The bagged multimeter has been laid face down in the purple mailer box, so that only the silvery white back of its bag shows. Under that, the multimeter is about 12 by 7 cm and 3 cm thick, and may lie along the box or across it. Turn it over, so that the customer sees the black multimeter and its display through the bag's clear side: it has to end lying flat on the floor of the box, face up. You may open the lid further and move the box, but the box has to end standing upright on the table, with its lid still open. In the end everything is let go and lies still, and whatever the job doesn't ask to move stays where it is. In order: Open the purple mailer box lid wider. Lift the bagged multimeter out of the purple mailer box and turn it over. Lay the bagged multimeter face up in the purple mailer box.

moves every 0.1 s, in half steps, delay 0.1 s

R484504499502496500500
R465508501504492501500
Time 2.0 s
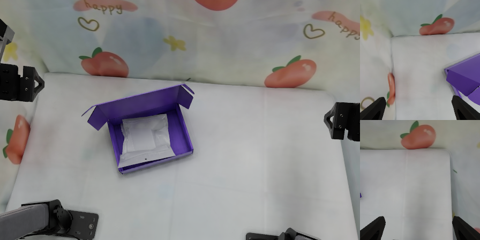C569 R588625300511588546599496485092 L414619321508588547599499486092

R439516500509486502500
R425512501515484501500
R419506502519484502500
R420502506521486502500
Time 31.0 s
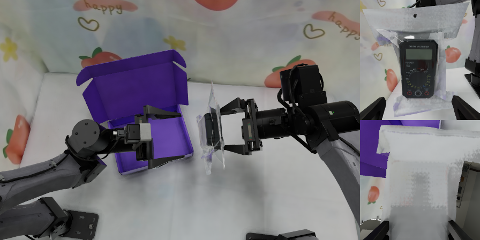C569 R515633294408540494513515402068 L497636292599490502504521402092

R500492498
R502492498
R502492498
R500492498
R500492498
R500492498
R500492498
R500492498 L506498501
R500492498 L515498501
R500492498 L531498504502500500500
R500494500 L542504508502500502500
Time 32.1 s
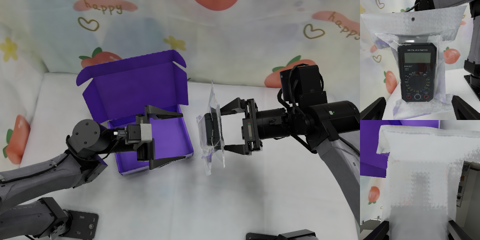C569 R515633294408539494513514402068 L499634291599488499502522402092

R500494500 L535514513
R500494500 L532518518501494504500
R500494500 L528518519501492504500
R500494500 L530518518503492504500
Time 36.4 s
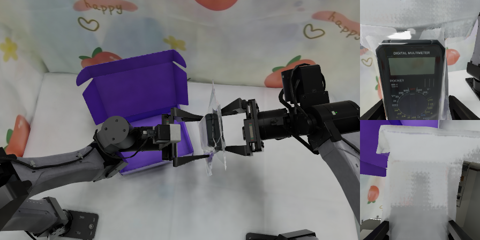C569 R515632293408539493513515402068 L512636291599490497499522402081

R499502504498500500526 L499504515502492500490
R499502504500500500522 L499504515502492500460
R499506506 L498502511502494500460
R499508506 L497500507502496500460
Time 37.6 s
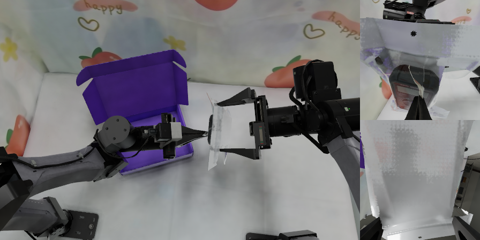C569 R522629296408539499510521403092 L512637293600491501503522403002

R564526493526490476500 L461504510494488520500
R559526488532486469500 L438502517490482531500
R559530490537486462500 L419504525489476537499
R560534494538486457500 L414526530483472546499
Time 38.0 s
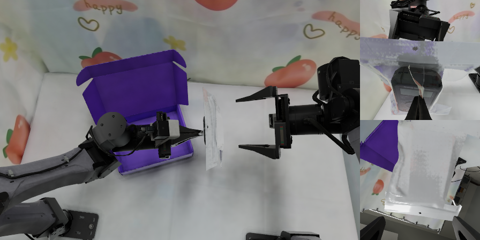C569 R531628297411546505514537408092 L506634295600501507507520402002

R562534493538486456500 L416548529478472553499
R562530492537486454500 L422558526477476558499
R562524492539486451500 L423552524479478557499
R559522490539484449500 L424550520481480557499
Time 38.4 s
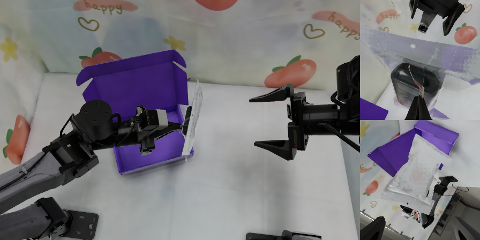C569 R540629298420558513524552418092 L496639300595527519516513402002

R559518490539484449500 L425550513481482555499
R559518490536482448500 L427554511481484555499
R560520492534482446500 L426554507481486555499
R560518492533482442500 L430556506481490555499
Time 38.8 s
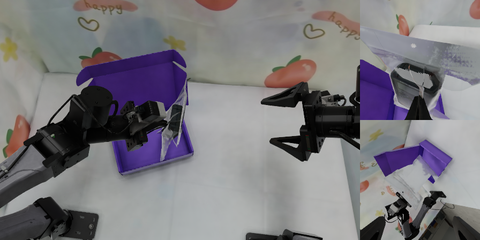C569 R547627299431569523539562432092 L488644303582552524522510403002

R558518492531482443500 L434564507479492557499
R558516494529482441500 L438574507477494558499
R558514494527482441500 L437578503475494558499
R552516495520484447500 L439576502475496558499
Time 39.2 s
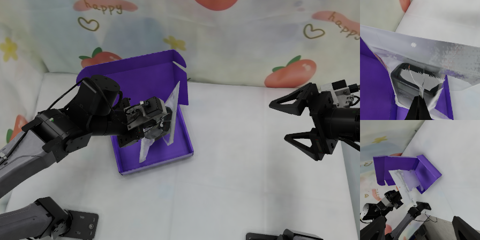C569 R553626299445577532557563447092 L482653306563574522524508403002

R546518497515488454500 L441576502475498556499
R538520496509492465500 L445578501475500556499
R530520496503494473500 L446582497472502555499
R524518497500496480500 L448584496472502553499
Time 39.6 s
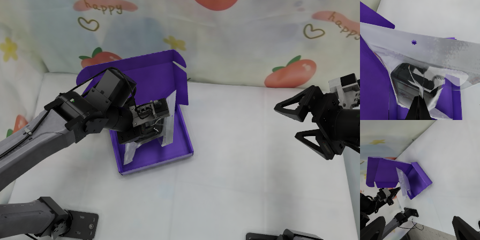C569 R556626298453581535566559454092 L478664309541590513523504403002

R522518498498498482500 L451584492472504551499
R522518498499498484500 L457582488478504541499
R520518498499498484500 L461576481480502533499
R520518498497500484500 L459570472481502526499
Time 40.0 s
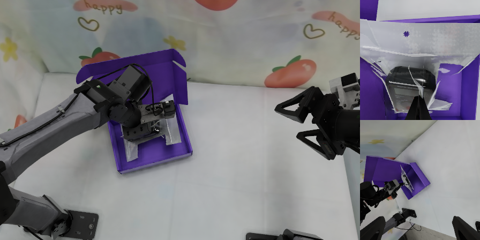C569 R556626298454581535567558454092 L478672313528596507521501402002

R520518498497500484500 L458580472481502526499
R520518498497500484500 L455588468481500526499
R520518498497500484500 L450592467481500526499
R520516498497500484500 L446594464479500527499
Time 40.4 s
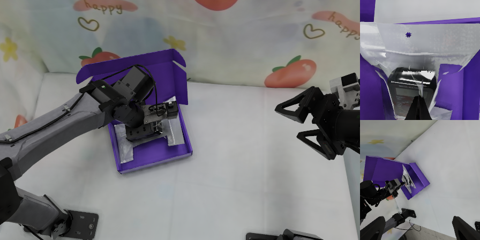C569 R556626298454582535568558454092 L480674313529595507519502402002

R518516498497500486500 L441590463479498527499
R518516498497500486500 L437588464479498529499
R518516498497500486500 L435586460477498529499
R518516498497500486500 L434584456477496529499
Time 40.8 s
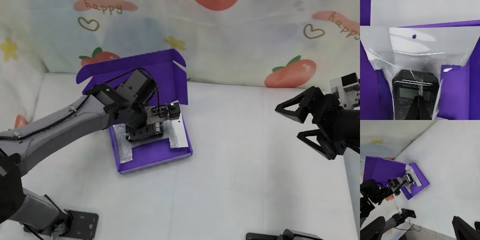C569 R557626298454582535568558454092 L481678314530595509519503402002

R518516498497500486500 L434582454475496530499
R518516498497500486500 L431582453475496530499
R516516499498498488500 L431580451475496530499
R512512498498498490500 L429576451474496532499
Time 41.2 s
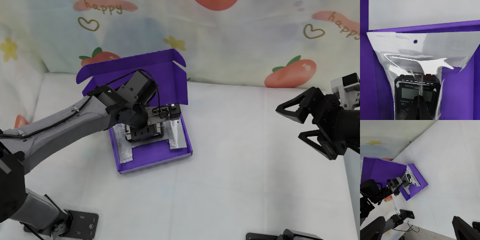C569 R558627298457583535570555454092 L481680315531595510519504402002

R508510498497500495500 L428572449474496532499
R506508499 L430568449473496530499
R504508499 L430564449473496530499
R504506499 L434560448473496528499
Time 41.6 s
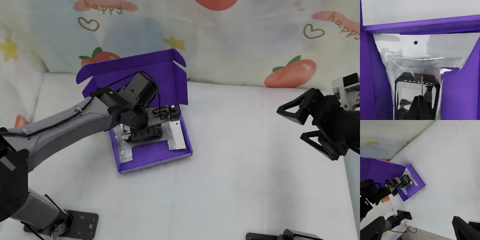C569 R558627298459584535571554454092 L480682315528595510519505402002

R504506499 L437556450475496526499
R504506499 L437556450475496526499
R504506501 L437556450475496526499
R502506502 L437556450475496526499
R502506502 L437556450475498526499
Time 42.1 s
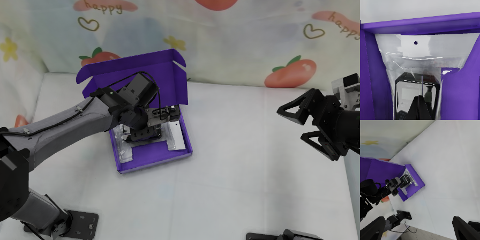C569 R559627298459584535571554454092 L480682315528595510519505402002

R502506502 L437556450475496526499
R502506502 L441550451474496524499
R502506502 L441548453474496524499
R502506502 L441548453474496524499
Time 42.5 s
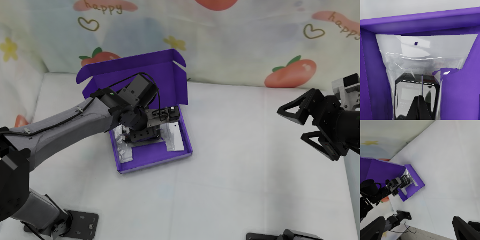C569 R559627298459585535571553454092 L480683315527596510518505402002

R502506502 L441548453474496524499
R502506502 L443548450474496524499
R500504500 L443548450474496524499
R500504500 L443548452474496524499
R500504500 L441548453474496524499
R500504500 L443548450474496524499
R500504500 L443548450474496524499
R500504500 L443548450474496524499
R500504500 L443548450474496524499
R500504500 L441548453474496524499
R498504500 L441548453474496524499
R498504500 L446544454476496521499
L450542457478496521499
L458536466483498516499
L468528474486498513499
L478522480489498508499
L487514488495500505499
L493510493496500503540
L495506495498500502540
L496504493498500500540
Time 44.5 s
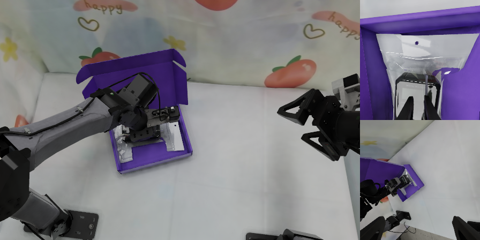C569 R559628298459585534571553454092 L479683315526596510519505402028

L498502492496500501540
L498502490496500501536
L500500490496500499516
L500498488
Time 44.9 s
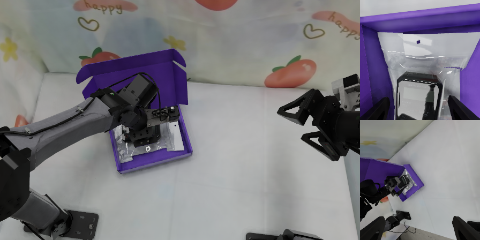C569 R559628298459585534571553454092 L479683315526596511519506402084

L500498488
L501488485
L501478485
L500448482
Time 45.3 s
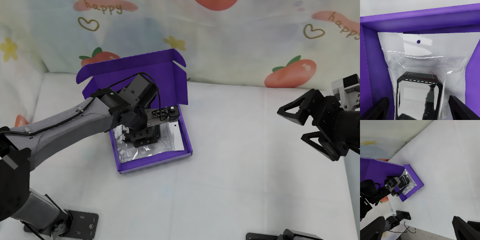C569 R559628298459585534571553454092 L479683315526596511519506402084

L500418482
L493388475
L483370467
L465368450
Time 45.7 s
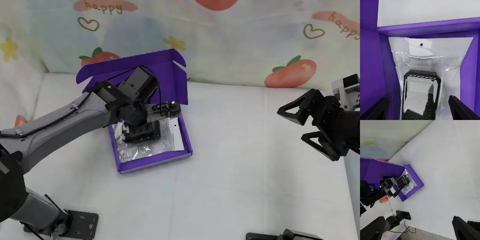C569 R559628298459585534571553453092 L480672316527596512519507402084

L451376441494500501500
L449400439493500504500
L452420443491502504500
L464448454491502504500
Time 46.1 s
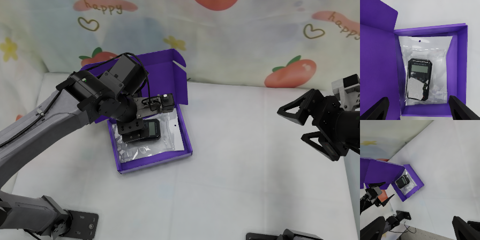C569 R559628298459585534571553453092 L476657311527595513519508402084

L473466467492500502500
L480476473
L486476480
L488474482
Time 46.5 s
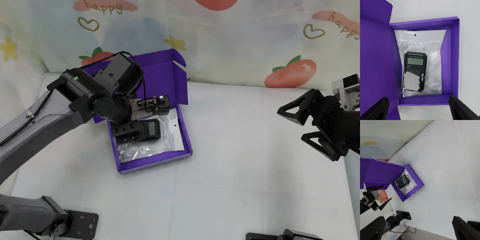C569 R559628298459585534571553453092 L474656309525596510518505402084

L488474482
L489474484
L489474484
L489474484
L489474484
L489474484
L491476486
L496482491
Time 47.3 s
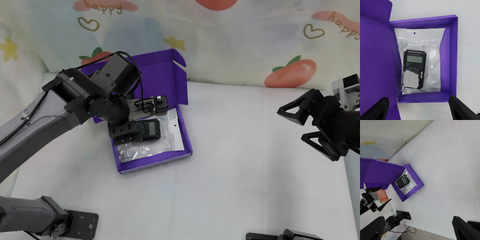C569 R559628298459585534571553453092 L472653308525596511519506402084

L501492494
L503498495
L505500497
L505500497
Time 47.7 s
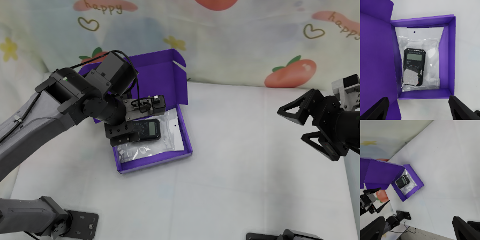C569 R559628298459585534571553453092 L471652307525596510519506402084

L508500498
L508500498
L508500498
L506500499
L508500498
L506500499
L506500499
L506500499
L506500499
L506500499
L504500501
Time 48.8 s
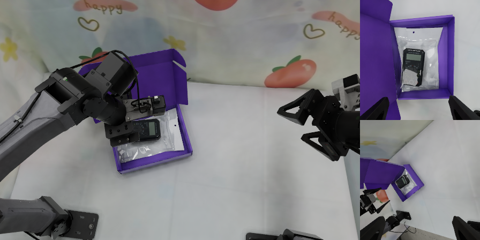C569 R559628298459585534571553453092 L472652307526596510519505402084

L504500501
hold
hold
hold
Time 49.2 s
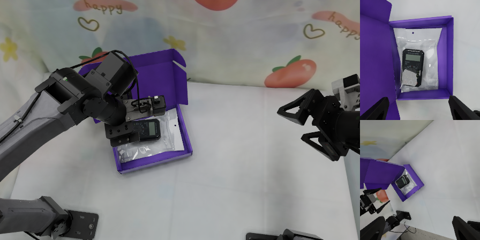C569 R559628298459585534571553453092 L472652307526596509519504402084

hold
hold
hold
hold
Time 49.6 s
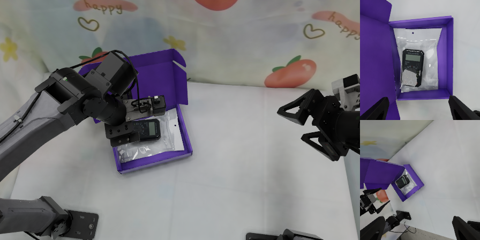C569 R559628298459585534571553453092 L472652307526596509519504402084

done
